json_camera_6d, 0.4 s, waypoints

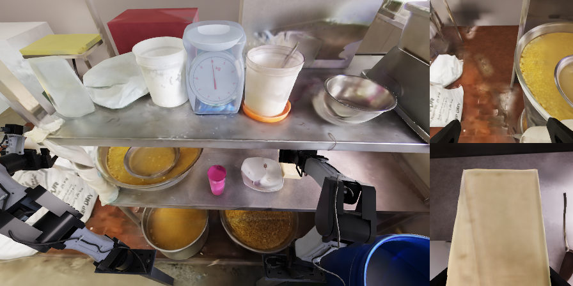R 349 51 859, 6 -7 100, 100 6 -6, 76. L -607 32 649, 4 -28 96, 100 1 -4, 92. Camera 810, -3 -67 -74
{"right": {"position": [0.349, 0.051, 0.859], "rotation": [0.055, -0.996, -0.072, 0.997, 0.059, -0.057], "gripper": 0.076}, "left": {"position": [-0.607, 0.032, 0.649], "rotation": [0.001, -0.961, -0.277, 0.999, 0.011, -0.036], "gripper": 0.092}}

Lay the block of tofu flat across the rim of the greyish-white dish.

{"right": {"position": [0.267, 0.094, 0.857], "rotation": [0.043, -0.999, -0.001, 0.996, 0.043, -0.079], "gripper": 0.074}, "left": {"position": [-0.607, 0.031, 0.649], "rotation": [0.001, -0.961, -0.278, 0.999, 0.011, -0.037], "gripper": 0.092}}
